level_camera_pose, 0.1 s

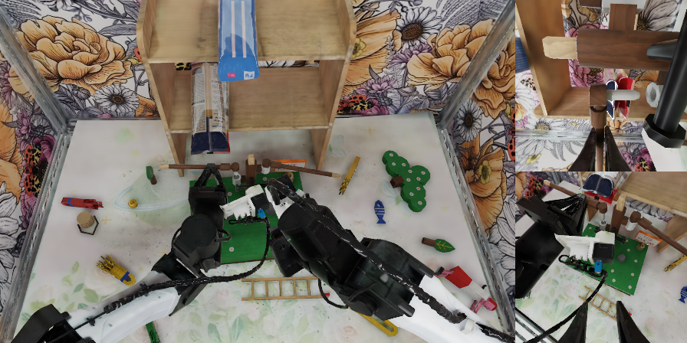R 47 628 273, -37 69 62, 86 0 52, 30. L -88 664 415, 0 -3 100, 1 100 3, 8. Camera 926, 1 85 53, 100 -1 0
R512657318463569562586500552030 L478666354500497600501600503008

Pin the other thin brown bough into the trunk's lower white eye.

R512657318463570562586500552030 L478667354500498600500600502001
